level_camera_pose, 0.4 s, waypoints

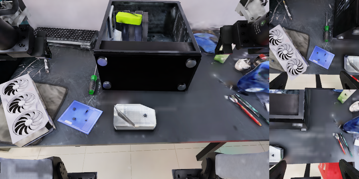R 281 249 347, 1 87 50, 100 -2 1, 92. L -280 261 333, -2 89 47, 100 -2 6, 92. Camera 564, 1 77 63, 100 -1 0
R570562337501587550600498501092 L430565333498589547600498506092

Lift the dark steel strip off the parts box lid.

R561567335496590543599498512080
